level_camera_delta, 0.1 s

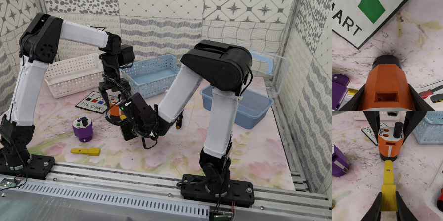R -126 575 703, -39 56 73, 87 -3 49, 23. L -194 574 838, 7 97 -21, 90 3 44, 64. Camera 638, 0 59 81, 100 0 0

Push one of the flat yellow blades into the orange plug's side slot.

R494483518508506507488 L502502504503500499485
